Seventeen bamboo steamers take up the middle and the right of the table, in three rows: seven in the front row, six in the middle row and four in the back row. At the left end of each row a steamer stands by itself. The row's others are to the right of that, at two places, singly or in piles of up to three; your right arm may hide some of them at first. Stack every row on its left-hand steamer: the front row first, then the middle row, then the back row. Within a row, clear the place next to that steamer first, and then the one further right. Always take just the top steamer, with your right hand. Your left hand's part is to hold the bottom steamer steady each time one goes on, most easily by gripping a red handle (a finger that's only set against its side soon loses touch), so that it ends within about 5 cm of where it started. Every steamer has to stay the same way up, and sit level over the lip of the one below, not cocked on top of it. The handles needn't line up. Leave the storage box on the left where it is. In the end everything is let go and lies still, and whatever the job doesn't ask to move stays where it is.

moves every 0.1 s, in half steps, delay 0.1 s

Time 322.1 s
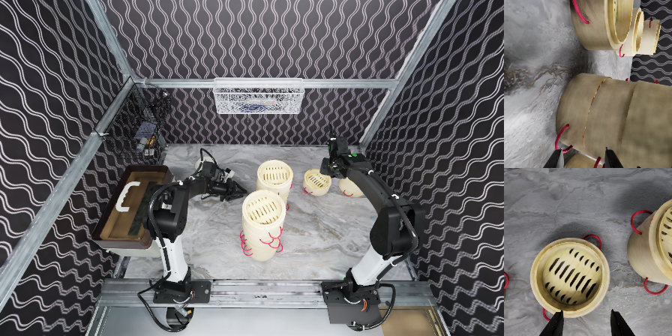C551 R591689390518584551594501465038 L495706375588547510547412503033

R535544517502522502500 L496504555490500502500
R535552517500522502500 L502498577494502501500
R532544513500518500500 L499498559
R524542508498514498500 L501500557
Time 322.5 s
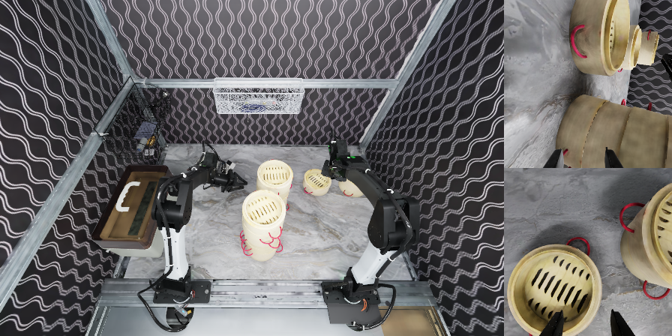C551 R595696392522584549590501457038 L495706387588547509547412503033

R515536504498508498500 L503506558492500499500
R512540502498506498500 L508508580494500499500
R510536500496506499500 L505510556494500499500
R512530498496504499500 L514526536492500501500
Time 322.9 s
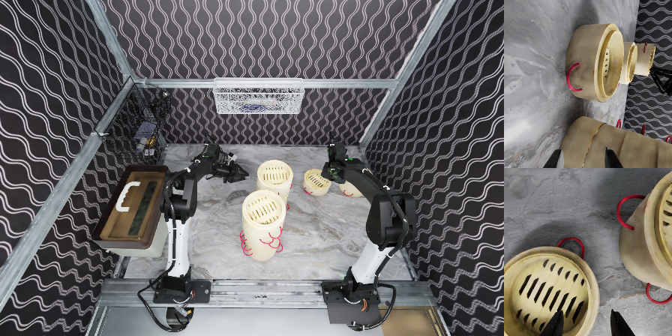C551 R596701392523585547589501455038 L497706398588547509547412503033

R512522500 L521536521490500502500
R512518500 L528542526492498501500
R510516500 L525538518494498501500
R510514500 L526534512
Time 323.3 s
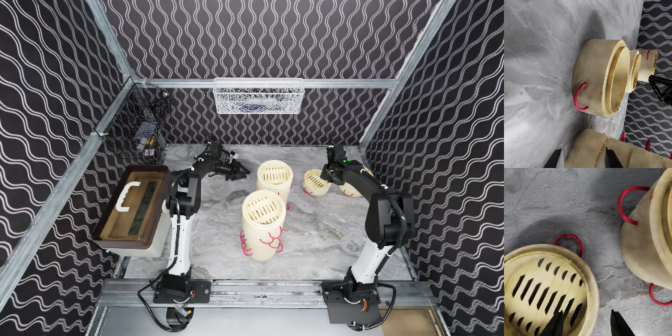C551 R596703393523585547589501455038 L499711401588547507547412506033

R510512498 L522526513
R510512498 L520524513
R510512496 L518528511
R510510498 L516530510
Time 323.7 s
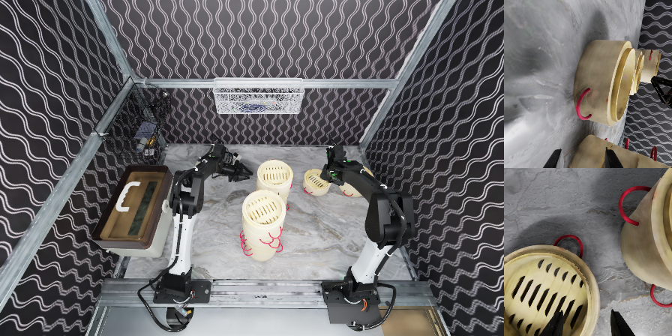C551 R596703393523585547589501455038 L502713402588546507546411505033

R510510496 L511530508
R510510496 L511532506496496503500
R510510496 L511532506496496503500
R510510496 L511532504497496505500
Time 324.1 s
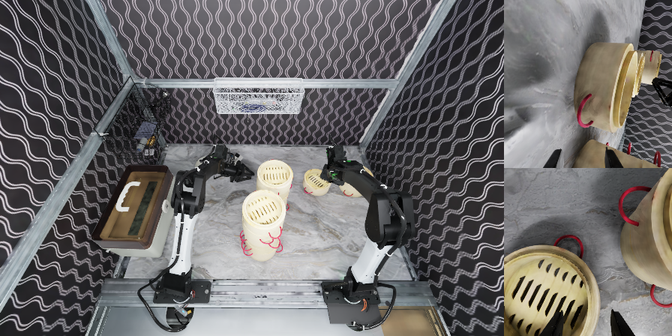C551 R596703393523585547589501455038 L504714402589546508546411504033

R510510496 L508532501495498505500
R510510498 L506530499495498505500
R506508499 L502528500495498505500
R504504499 L502524502495496505500
